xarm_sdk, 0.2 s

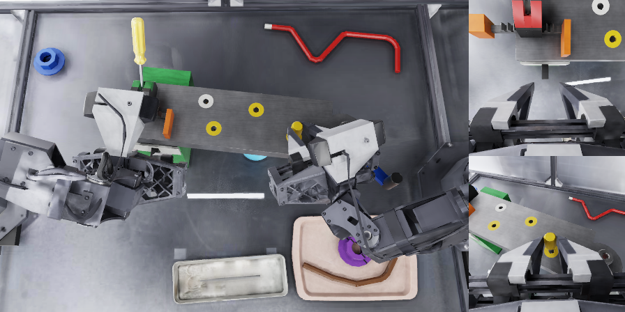R 64 -116 204, 82 33 -46, 36 -93 -3, 17. L 24 118 168, 44 -6 -90, -11 -99 1, 36. Camera -151 -22 794, 29 1 -96, 0 -100 -1
right.set_servo_cartesian([64.1, -115.6, 204.3, -176.1, -62.3, 17.4])
right.set_gripper_position(253)
left.set_servo_cartesian([24.3, 118.2, 167.6, 179.2, -26.3, -5.9])
left.set_gripper_position(531)

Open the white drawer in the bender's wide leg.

right.set_servo_cartesian([63.9, -114.5, 194.5, -179.2, -62.2, 20.1])
right.set_gripper_position(202)
left.set_servo_cartesian([24.4, 118.4, 167.6, 179.2, -26.3, -5.9])
left.set_gripper_position(528)
